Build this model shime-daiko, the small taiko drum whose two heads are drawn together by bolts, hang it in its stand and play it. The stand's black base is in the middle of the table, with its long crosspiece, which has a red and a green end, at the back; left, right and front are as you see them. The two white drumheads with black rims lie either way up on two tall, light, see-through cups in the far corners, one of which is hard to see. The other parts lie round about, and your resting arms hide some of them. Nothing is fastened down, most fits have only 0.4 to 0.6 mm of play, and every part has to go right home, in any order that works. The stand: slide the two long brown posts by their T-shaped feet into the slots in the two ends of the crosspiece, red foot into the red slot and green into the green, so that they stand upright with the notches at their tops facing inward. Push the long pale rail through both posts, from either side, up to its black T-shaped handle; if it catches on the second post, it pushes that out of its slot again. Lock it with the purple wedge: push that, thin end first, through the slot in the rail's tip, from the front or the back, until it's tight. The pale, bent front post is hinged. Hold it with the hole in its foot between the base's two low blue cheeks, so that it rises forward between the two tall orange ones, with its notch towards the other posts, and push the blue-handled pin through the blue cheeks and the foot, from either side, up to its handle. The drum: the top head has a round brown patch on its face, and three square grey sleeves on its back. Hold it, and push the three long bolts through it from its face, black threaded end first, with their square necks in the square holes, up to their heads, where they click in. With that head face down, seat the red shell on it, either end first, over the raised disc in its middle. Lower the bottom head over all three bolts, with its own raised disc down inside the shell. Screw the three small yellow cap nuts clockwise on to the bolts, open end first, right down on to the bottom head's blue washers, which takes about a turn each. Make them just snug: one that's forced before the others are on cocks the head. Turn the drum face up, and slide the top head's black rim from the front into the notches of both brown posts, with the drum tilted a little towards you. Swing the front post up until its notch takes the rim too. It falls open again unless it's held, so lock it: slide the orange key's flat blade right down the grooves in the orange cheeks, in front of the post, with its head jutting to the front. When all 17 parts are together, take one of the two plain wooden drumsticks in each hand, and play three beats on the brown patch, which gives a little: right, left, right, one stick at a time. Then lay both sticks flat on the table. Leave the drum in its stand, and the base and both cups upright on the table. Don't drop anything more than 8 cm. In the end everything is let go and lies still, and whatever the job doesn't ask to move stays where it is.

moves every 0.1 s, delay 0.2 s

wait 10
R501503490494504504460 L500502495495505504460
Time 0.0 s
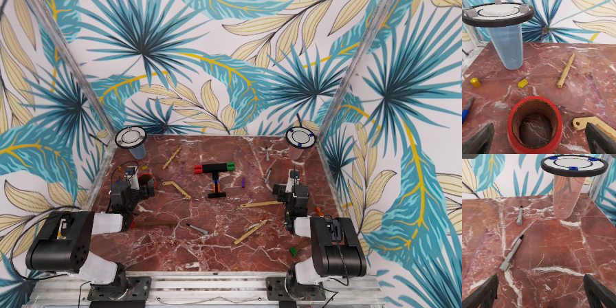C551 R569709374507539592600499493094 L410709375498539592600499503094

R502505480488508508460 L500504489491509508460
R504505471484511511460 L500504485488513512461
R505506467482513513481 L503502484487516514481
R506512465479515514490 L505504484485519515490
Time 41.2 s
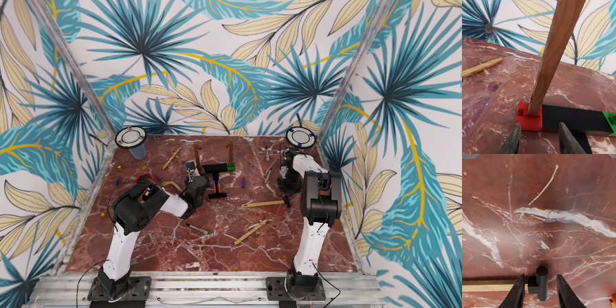C551 R572729367504600492599497511036 L470717393495526596597478511038

R500502500
hold
hold
hold
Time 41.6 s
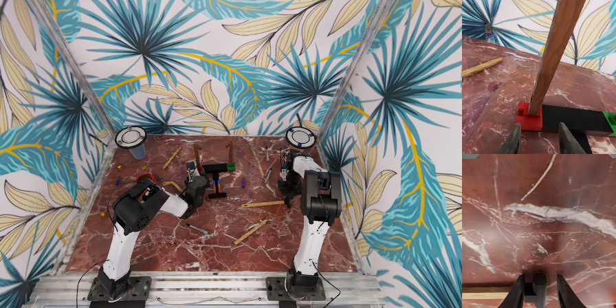C551 R573732366504599490599497511036 L470717393495527596597478511038

hold
R499500499500500500464
R499500499500500500464
R500500500500500500486
R499499500500500500487
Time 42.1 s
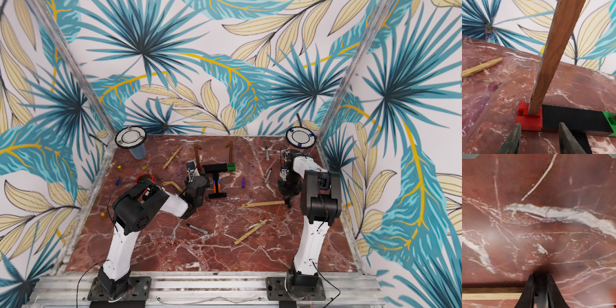C551 R573732366504599490599497511014 L470717393495527596597478511038

R499499500500500500487
R500499500500500500487
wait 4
R499479500 L499488497499501501500
R499459499 L498475495498502502500
R498458509508500501490 L501463491497504503500
R496462520517500502490 L504453489498505503500
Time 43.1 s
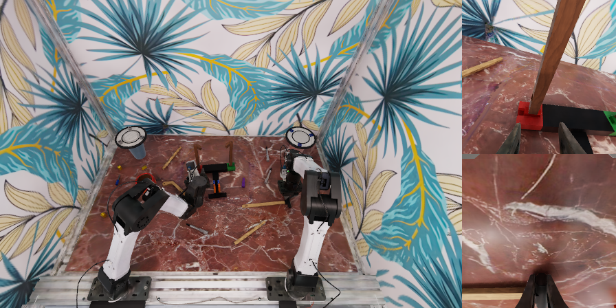C551 R573731365504599488599498511013 L469717393495528596597479511038

R495471526524500503490 L512460486496505504500
R493480530526499504490 L519473484494505505500
R493484534528499505490 L530485483493505506500
R493483540531499505490 L534487484495504505500
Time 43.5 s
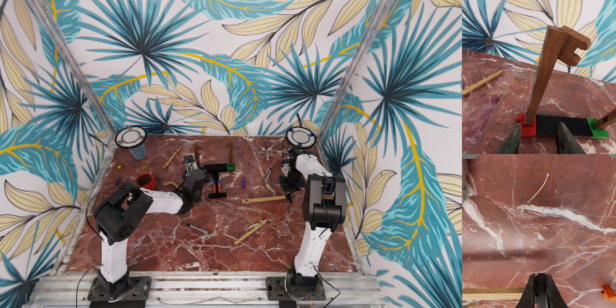C551 R572723368503600500599497511013 L471703391498528596598480508038

R493479544533499505490 L533488485496502505500
R494476548535499505490 L532488487497501504500
R494473550536499505490 L531492488496500504500
R494472550536499505490 L530498489496500505500
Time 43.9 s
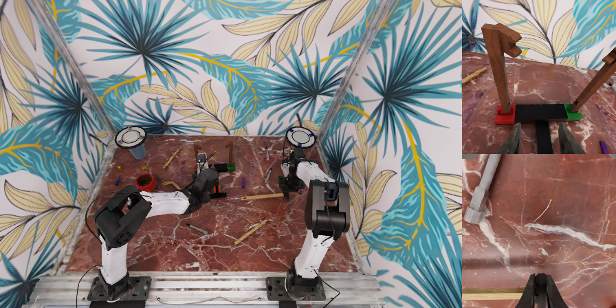C551 R571724373500598520599498511013 L483699387504533594599484501038

R494469551537499505490 L530506488495499506500
R493467552538499505490 L530511488494499507500
R494464553539500505490 L530512488494500507500
R494461554540500506490 L530510488495500507500
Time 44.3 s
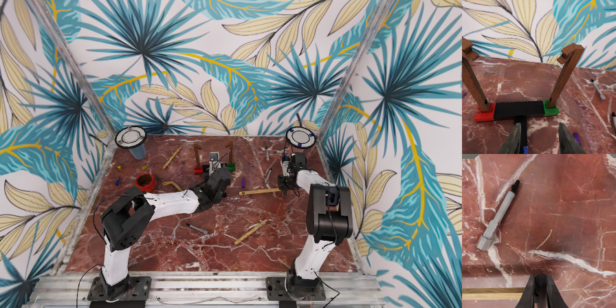C551 R570725380497591542599498512013 L496695384507535593599486498038

R494458554540500506490 L529513488496500507500
R494458553540500506490 L529517488496500507500
R495460552540499506490 L526524489496500507500
R496464550539499506490 L522529491496500507500
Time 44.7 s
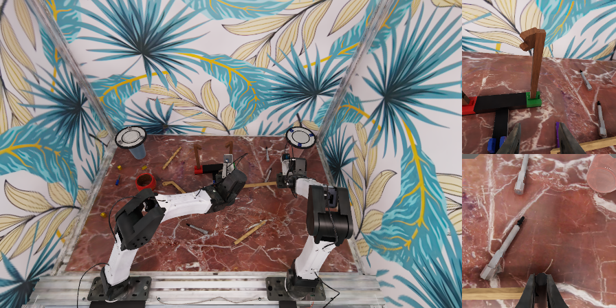C551 R568723389494576564599498511013 L508697381509539592599489495038

R496465548539499506490 L517534493496499507500
R497461547540499506490 L514536494496500506500
R498462544540499506490 L511538495497500506500
R499463540538499506490 L509538495497501505500
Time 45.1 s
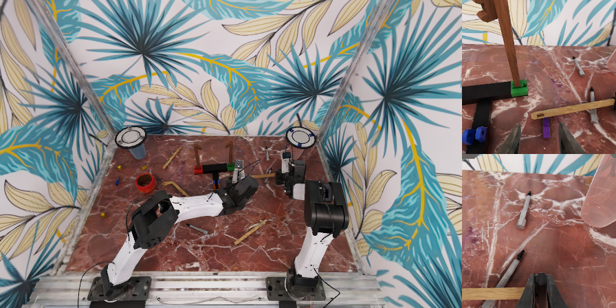C551 R568722400492557582599498511013 L517705379510543590599494492038

R499464530531499505490 L506527496498500504500
R499465526528499505490 L507522497
R499466525526499504490 L508517498500501501500
R499466525525499504490 L509517497
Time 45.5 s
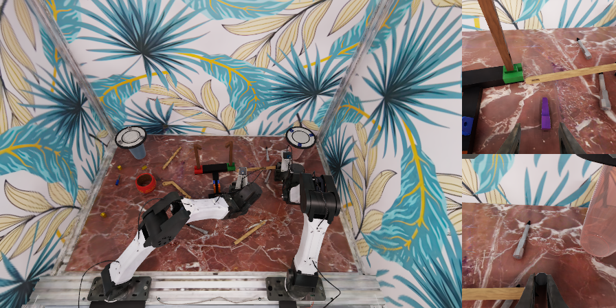C551 R568721408490535593599499511013 L519717378508547588600499491038

R499466522523499504490 L508518497499501501500
R496466516519498503490 L507512498
R492467512516498503490 L506505498
R491467509514498502490 L504501498
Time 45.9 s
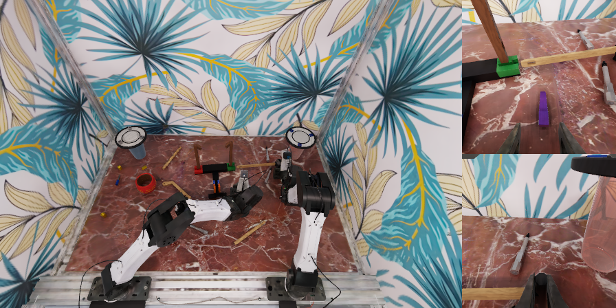C551 R568721413490523597599499511013 L521722377508549587600501490038

R490467509514499502490 L504502498
R488469508513499502490 L504502498
R486470507512499502490 L504502498
R489471507512500502490 L503502497
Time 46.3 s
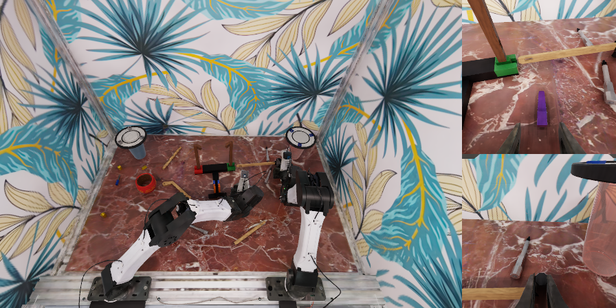C551 R567720414489520597599500511013 L521722377508549587600501490038

R494472507512500502490 L501503498
R497472507512501502490 L500503499
R499472506511501502490 L499502500
R499473506511501502490
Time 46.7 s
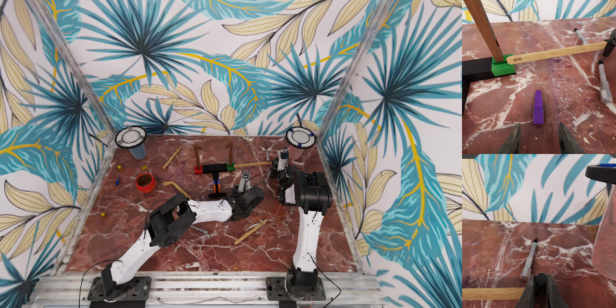C551 R564720414487519597599500513013 L522722377509548587599500490038

R498473506511501502490
R498474506510501502490
R498478505509500501490
R500482505507500500490
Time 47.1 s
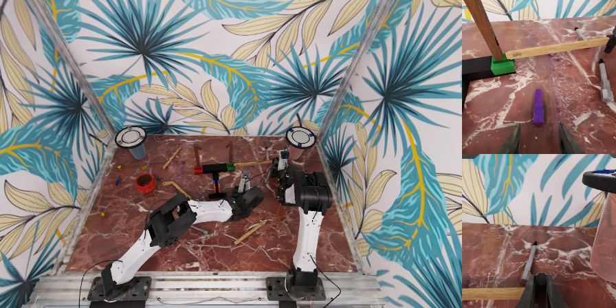C551 R564718414488516598599500512013 L522723377509549587599500490038

R501486504505500500490
R501492502
R500497500
hold
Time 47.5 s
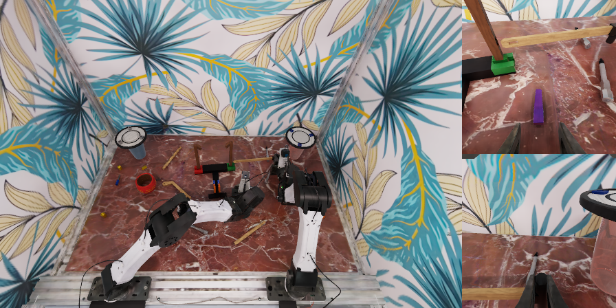C551 R563713416488510599599500512013 L522723377509549587599500490038

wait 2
R498500500 L499509507
R497500500500501499490 L498516512
R496501500 L499517512
R495500500 L499517513
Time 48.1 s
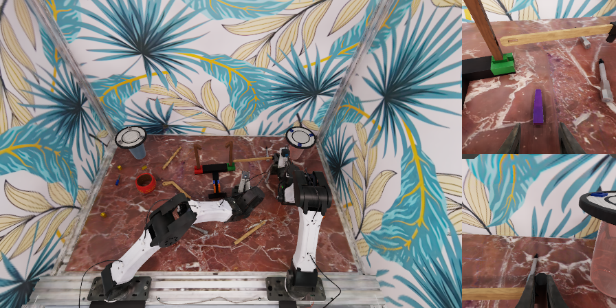C551 R563713416488509599599500512013 L522724377509548587599500490038

R496500500 L501510514
R497500500 L504506514
R498500500 L504504512
R497500500 L502502509
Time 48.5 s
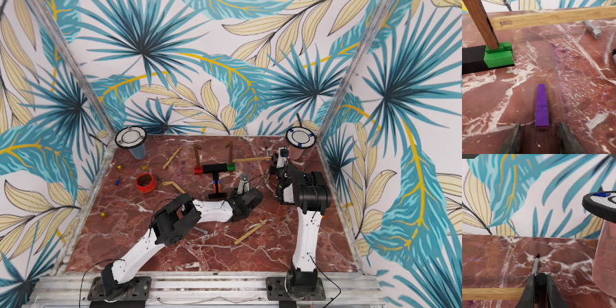C551 R562713416489509599599500512013 L522730379508549587600501491038

R495500500 L501500506
R494500500 L501500505
R494501500 L500500505
R494500500500499500490 L500500505
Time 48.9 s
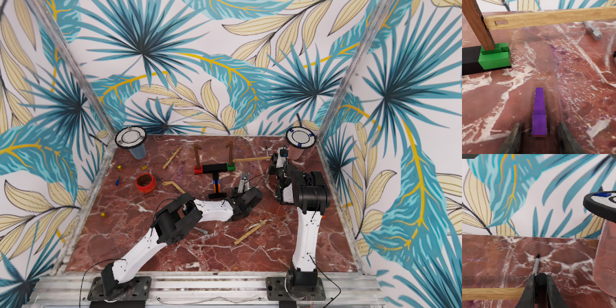C551 R562713416489509599599500511013 L522731381508549587600500490038

R495501500 L500500505
R495500500 L500500504
R494500500 L500500502
R493500500
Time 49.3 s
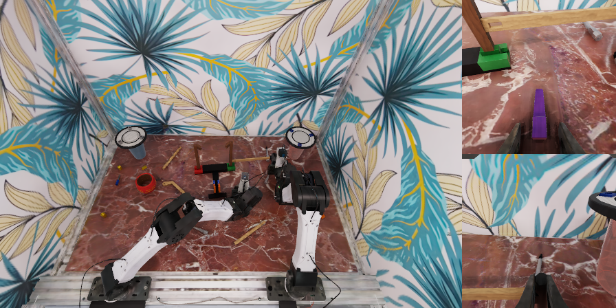C551 R560713416488509599599500512013 L522731381509548587599500490038

R493500500
R495501500
R497501500
hold
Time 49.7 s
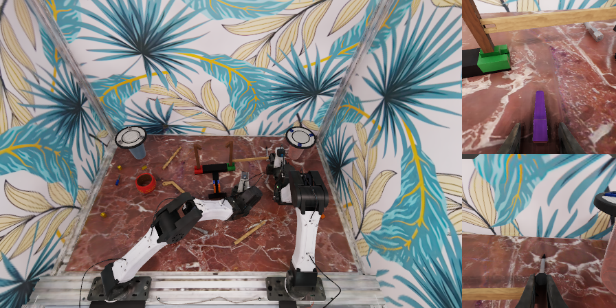C551 R558713416488509599599500512013 L522731382509549587599500490038

hold
L501500500500500499461
L501500500500500499461
L500500500500500500483
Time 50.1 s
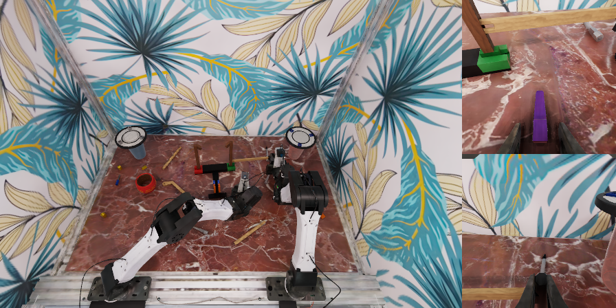C551 R558713416488509599599500512013 L522731382509549587599500490027

L500500500500500500487
L500500500500500500487
L500500500500500500487
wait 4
L500480499
L500460499
L483448496501498500490
L466437494502495499490
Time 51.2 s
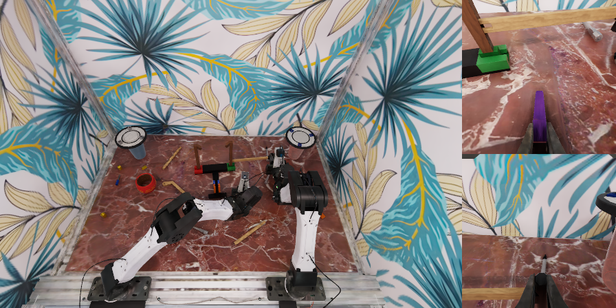C551 R558713416488509599599500512013 L522731382509549587599500489013

L451432492504493498490
L443437493505491498490
L442453494504491499490
L444465493504491500490
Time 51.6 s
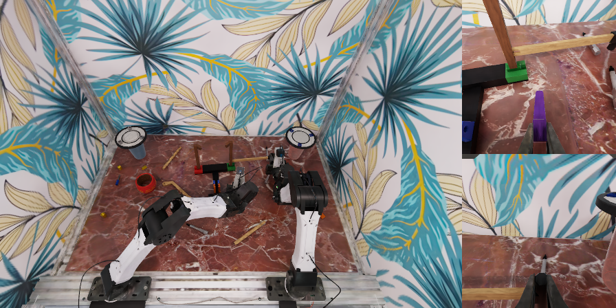C551 R558713416488509599599500512013 L515717380508549587600500491013

L451471493504492500490
L452479493505492499490
L451484493506492498490
L452488494507492498490
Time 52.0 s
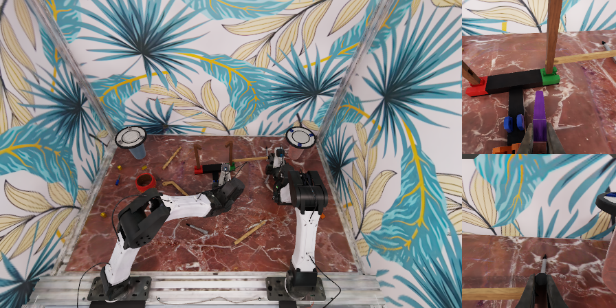C551 R558713416488509599599500512013 L499710377502549587600502497013

L453494495507492498490
L457496496507492498490
L460498496507493498490
L470493498507494497490
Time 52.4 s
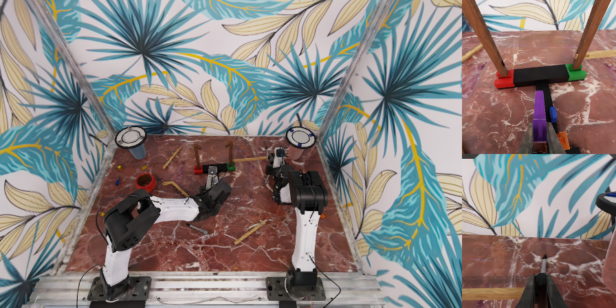C551 R558713416488509599599500512013 L486713375497548588600503502013

L475491498507494497490
L478489499507495497490
L477490498507495498490
L477491498506495499490
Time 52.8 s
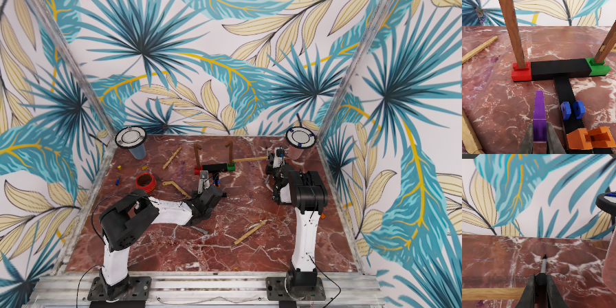C551 R558713416488509599599500512013 L478718374494547588600502505013

L480490499506495499490
L483488499506496499490
L483489499505496499490
L483490498505496499490
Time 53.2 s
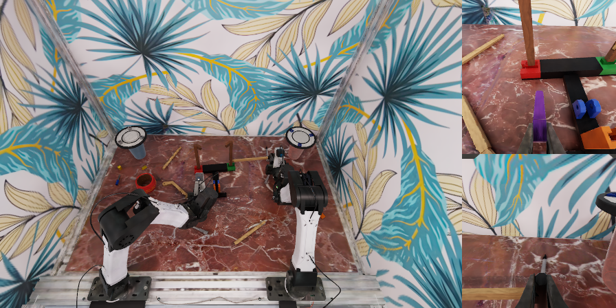C551 R558713416488509599599500512013 L474720373493545589600501507013

L483491498504496499490
L484490498504496499490
L487489498504496500490
L489488498504497500490
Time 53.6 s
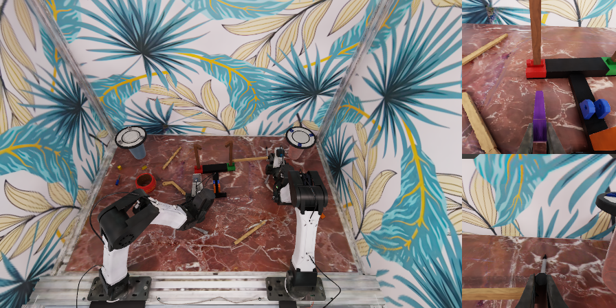C551 R558713416488509599599500512013 L471721373492544589600501509013

L490488498504497500490
L490489498503497500490
L490489498503497500490
L490489498503497500490
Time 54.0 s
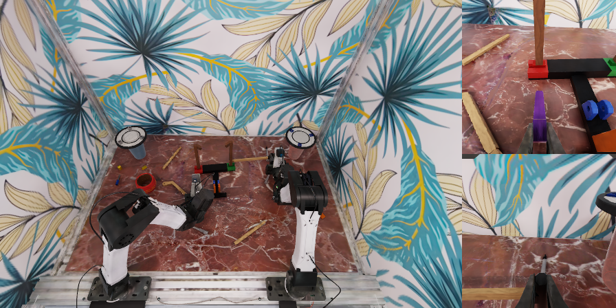C551 R558713416488509599599500512013 L470721373492543590600500509013

L491490498503497500490
L495492500502498500490
L497496500
hold
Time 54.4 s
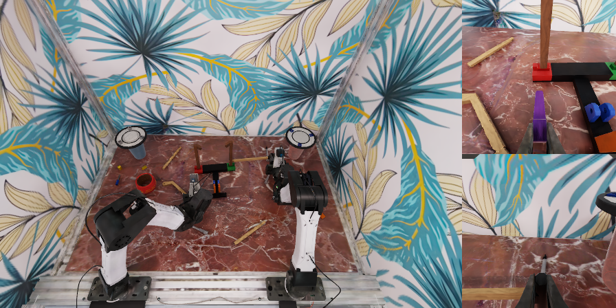C551 R558713416488509599599500512013 L469718373490541590599500511013

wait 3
R498500499500499499490
R496499499
R494499499
R492499499
R490499499
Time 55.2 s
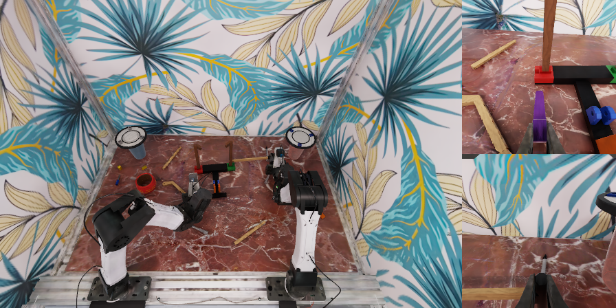C551 R558713416488509599599500512013 L468717373490541591599500512013

R490499499
R493499499500499499490
R493499499
R493499499
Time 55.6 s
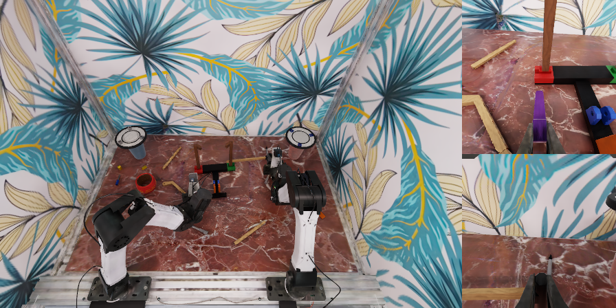C551 R554713416487509599599500513013 L468717373490541591599500512013

R492499499
R491499499
R491499499
R493499499
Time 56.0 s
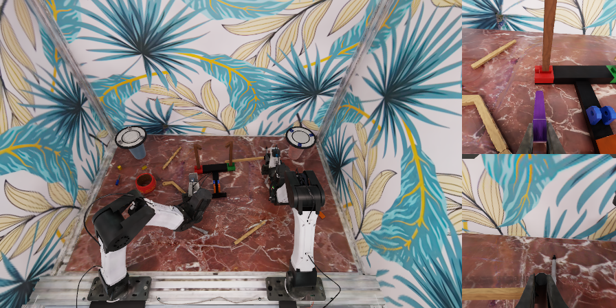C551 R552713416486509599599500514013 L468717373489541591599500512013

R492499499
R492499499
R493499499
R492499499500499499490
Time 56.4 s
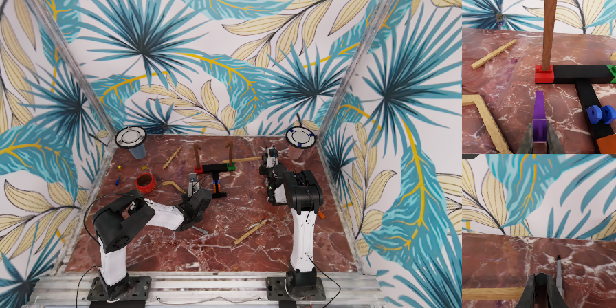C551 R550713415486509599599500514013 L468718373489541591599500512013

R492499499
R493499499
R492499499
R491499498
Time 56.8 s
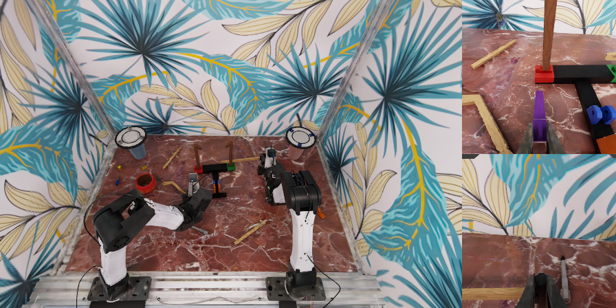C551 R547713415485509599599500515013 L468718373489541591599500512013

R492499498
R492499498
R492499498
R493499498
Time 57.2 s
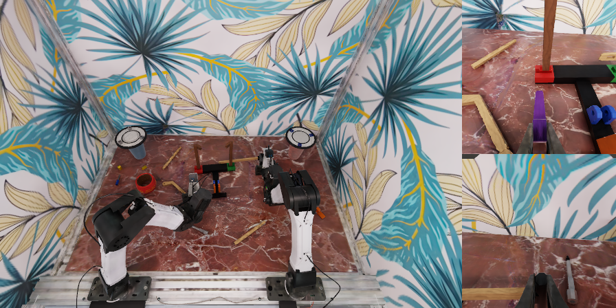C551 R545713415485509598599499515013 L468718373489541591599500512013

R492499498
R492499498
R493499498
R493499498
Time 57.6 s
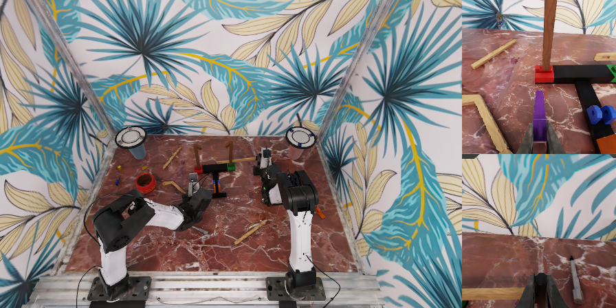C551 R542713415485509598599499515013 L468718373489541591599500512013

R493500498
R493499498
R492500498
R492500498
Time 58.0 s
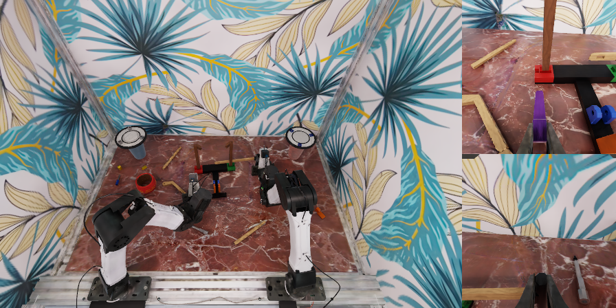C551 R540713414485509599599499515013 L468718373490541591599500511013

R492500498
R492500497
R492500497500501500490
R492500497
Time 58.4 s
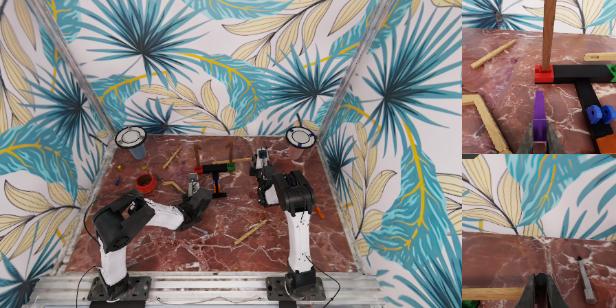C551 R538713414485509599599499515013 L468718373490541591599500511013

R492500497
R493500497
R494500497499501500490
R493500497
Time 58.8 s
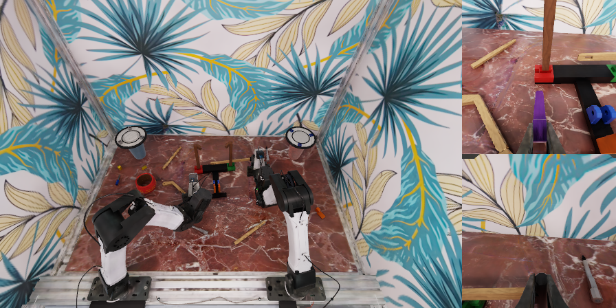C551 R535713413486509599599499514013 L468718373490541591599500511013

R492500497499502500490
R492500497
R492500497
R493501498
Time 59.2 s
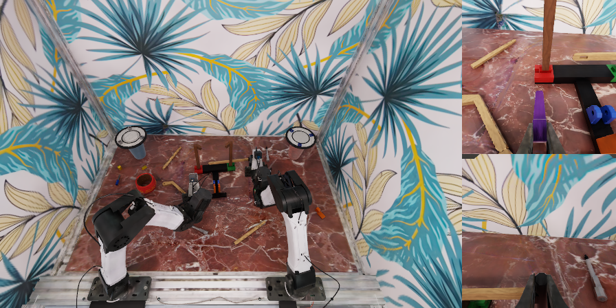C551 R533713413487509599599499513013 L468718373490541591599500511013

R493501498499501500490
R492501498
R491502498498501500490
R492502499
